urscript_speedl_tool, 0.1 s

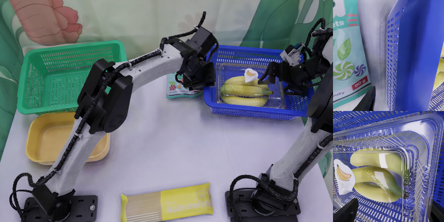R 344 680 485, -41 89 21, 89 44 -11, 94. L 139 712 511, 47 87 15, 88 -47 -7, 39. Camera 768, 0 87 50, 100 0 0

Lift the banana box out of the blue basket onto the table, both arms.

speedl(in_tool([0.000, 0.000, 0.000, 0.00, 0.00, 0.00]), a=5) # right
rq_move(1) # right
speedl(in_tool([0.000, 0.000, -0.005, 0.00, 0.00, 0.00]), a=5) # left
rq_move(146) # left
